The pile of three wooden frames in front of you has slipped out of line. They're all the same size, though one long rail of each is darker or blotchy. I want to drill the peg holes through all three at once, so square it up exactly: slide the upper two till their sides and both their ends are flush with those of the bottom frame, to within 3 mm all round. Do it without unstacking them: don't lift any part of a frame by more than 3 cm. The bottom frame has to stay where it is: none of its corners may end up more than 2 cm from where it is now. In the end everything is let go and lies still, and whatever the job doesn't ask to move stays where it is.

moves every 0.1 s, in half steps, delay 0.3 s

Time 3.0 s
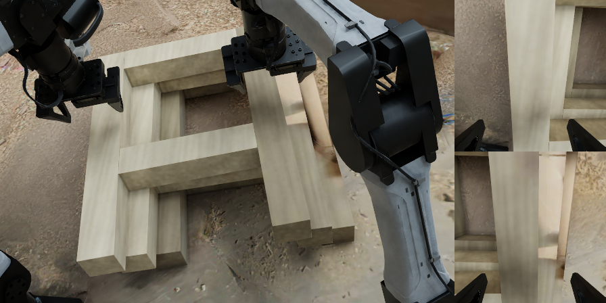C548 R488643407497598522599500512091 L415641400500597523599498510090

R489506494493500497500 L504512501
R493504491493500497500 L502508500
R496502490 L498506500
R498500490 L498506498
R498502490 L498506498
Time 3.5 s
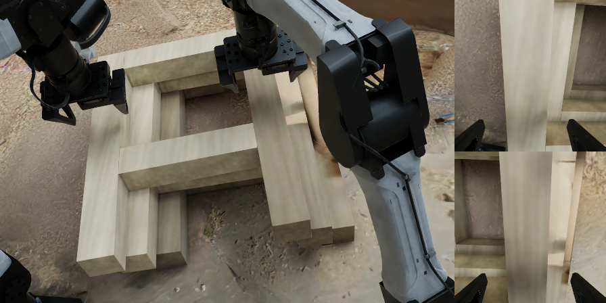C548 R485644409497598521599500513091 L417643400500598521599498511090

R498502490 L498506500
R497502492 L498506500
R499502494 L496504501
hold
hold
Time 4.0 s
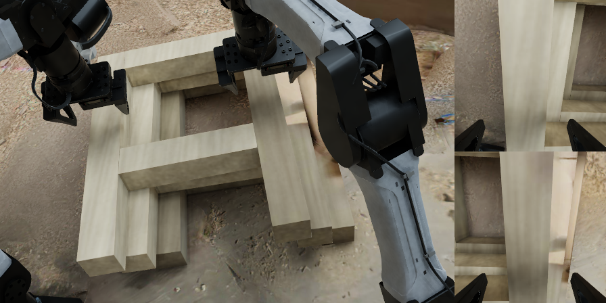C548 R485644409497598520599500513091 L417643400499598521599498512090

hold
hold
hold
hold
hold
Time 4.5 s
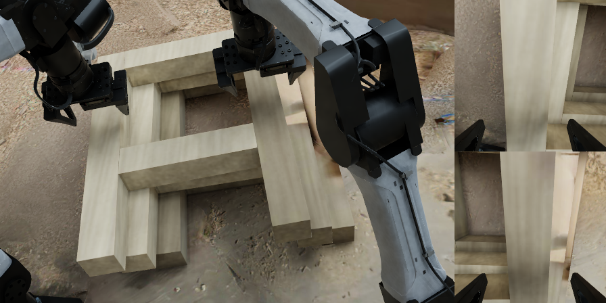C548 R485644408498598519599500513091 L417644400498598521599500512090

R500524500 L500524498
R498548498 L502548500
R500562498 L502560502
R496550503507500503500 L507552509506500497500
R492514511513500506500 L511526517509500495500
R490498516515500508490 L511516519511500494490
R492492513515500508490 L511512517511500494490
R495494509513500506484 L508514511507500495485
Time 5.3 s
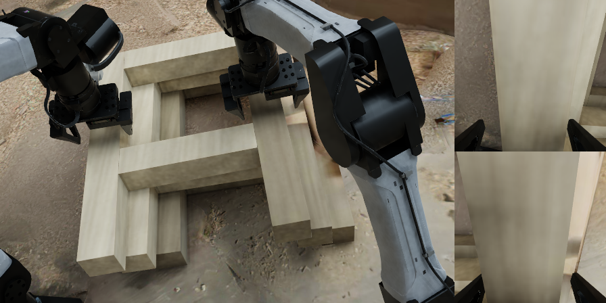C548 R486657405502599512599497513091 L415654398495599516599503512090

R497496505511500504489 L505510509507500495490
R497492507509500505483 L506502511507500495484
R497486507509500505489 L505500509507500495489
R499484504509500505487 L505498509505500495487
R500484502507500503493 L503496508506500497493
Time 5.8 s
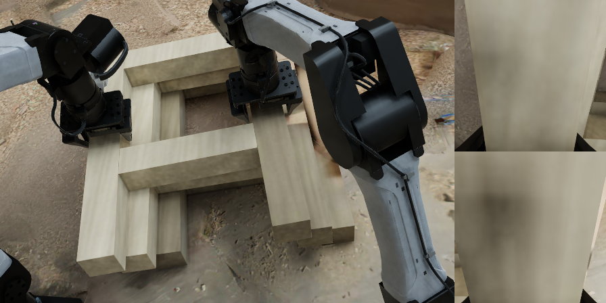C548 R485661406500599515599498513068 L416658399495598518599502512069

R500484500507500503483 L501494506506500497483
R502482500507500503486 L499494506504500497485
R501474504509500503487 L499490508506500497485
R499468506511500504487 L502484512510500496485
R499464508511500504487 L504482514510500496490
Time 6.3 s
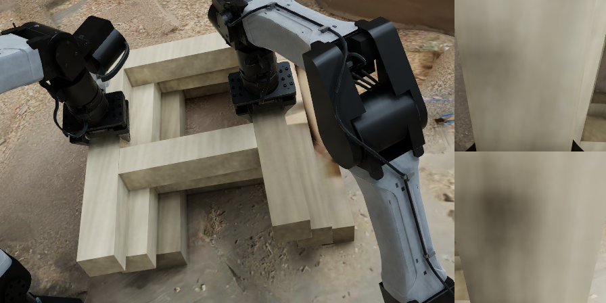C548 R485661407499599516599499513054 L417659399497598519599501512055

R497462509513500506490 L504480514512500496490
R497462509513500506490 L502480514512500496490
R497462509513500504490 L502480514510500496490
R497462509513500504490 L502480514510500496490
R497462509511500504490 L502480514510500496490
R499464506510500502490 L502480512510500496490
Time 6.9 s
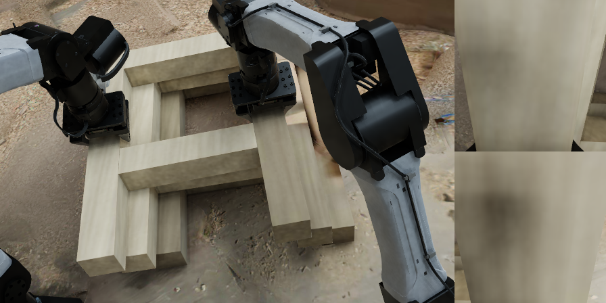C548 R485661407499599517599499513054 L417659399497598519599501512055

R503468504508500501490 L502480510508500499490
R502468502506500501490 L501480508506500499490
R502468502 L499480506
R500468502507500503490 L499480506
R501468504507500503490 L499480506
R500468502507500503490 L501480506
R501468504507500503490 L499480506
R500468502507500503490 L499480506
R501468504507500503490 L499482506
R501468504507500503490 L501482506
R501468504506500501490 L501482506
R499472506507500503490 L501486508
R499478508507500503490 L500490510
R497486509 L499496508
R493492507 L499500508
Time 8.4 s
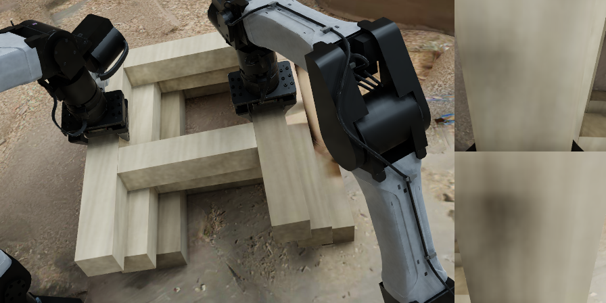C548 R485660406499599517599499512054 L417658399497598519599501511055

R493494505 L499502506
R493496505 L499502506
R493496505 L499502506
R493496505 L499502506
R495496507 L499502506
R495496505 L499502506
R495496505 L499502504
R492498503 L499502504
R494498503 L499502504
R494498503 L498502502
R496498503 L498504502
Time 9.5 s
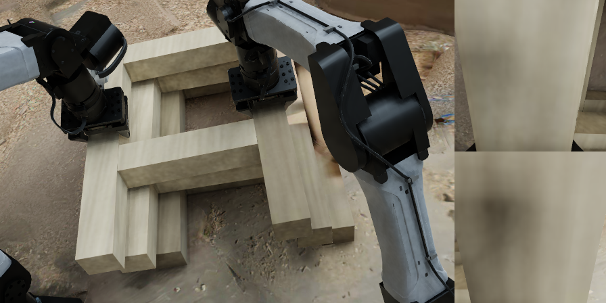C548 R486658407500598519599497512054 L417656399498598521599500511055

R494498501 L498504500
R494498501
R496498499 L498504500
R496500501
L498504498
R496500499 L498504498
R496500499 L498504498
L497504496
R502500500 L500502500
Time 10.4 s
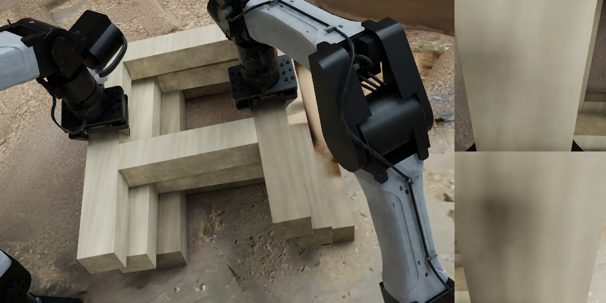C548 R486657407500598520599498512054 L417656400498598522599500511055

R504502501 L504502501496500501490
R513504504496502501490 L511502508
R517504507 L520502513494502501490
R526508510494502501490 L527504518492502501490
R530512510492502501490 L531508517492502501490
R521516503492500501490 L521510507490500502490
R514520500490500502490 L516514502490500504490
R512522498490500502490 L514516498490500504490
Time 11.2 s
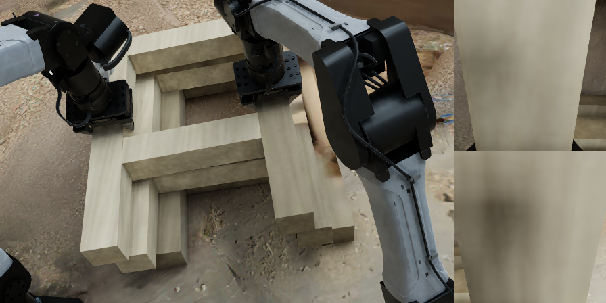C548 R488656409499598520599499511054 L419655403498597523600500510055

R512524498490500502490 L514518498490500504490
R512526498490500502490 L514520498490500504490
R512530498490498502490 L514524498490498504490
R508530497490498502490 L512524496490498504490
R505532495490498502490 L509526495488498504490
